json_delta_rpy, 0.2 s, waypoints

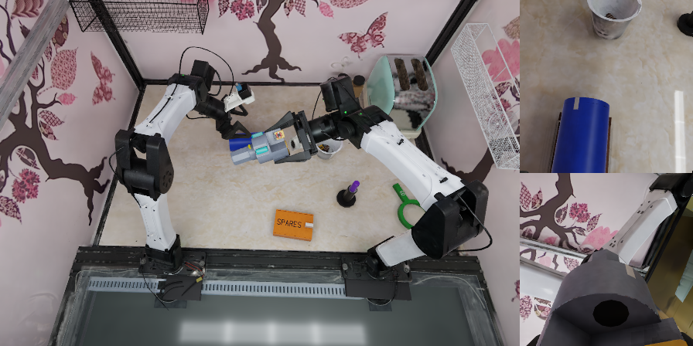R 231 4 322, -27 94 -21, -87 -33 -36, 73. L 398 94 190, 4 -75 -65, -98 -16 12, 93. Camera -130 20 875, 46 3 -89, 3 -100 -2

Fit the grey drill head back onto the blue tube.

{"right": {"position": {"x": 0.0, "y": 0.0, "z": 0.2}, "rotation": {"roll": 0.1, "pitch": 0.0, "yaw": 0.1}, "grip": 0.34}, "left": {"position": {"x": 14.6, "y": -1.5, "z": -34.4}, "rotation": {"roll": 4.9, "pitch": -3.0, "yaw": -2.2}, "grip": 1.00}}
